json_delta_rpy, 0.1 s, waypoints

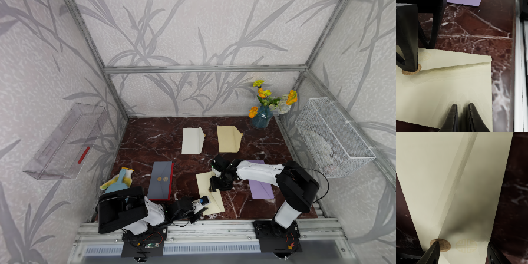R 187 -36 23, -7 33 -94, 15 -93 -33, 56. L 99 24 15, 27 -79 -56, -95 -33 0, 14. Camera -120 60 886, 63 -1 -78, -2 -100 0

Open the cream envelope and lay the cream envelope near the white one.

{"right": {"position": {"x": -2.6, "y": 3.5, "z": 6.9}, "rotation": {"roll": 14.5, "pitch": 2.9, "yaw": 1.2}, "grip": 0.52}, "left": {"position": {"x": -8.5, "y": 16.4, "z": -23.7}, "rotation": {"roll": 5.3, "pitch": 2.0, "yaw": -0.1}}}
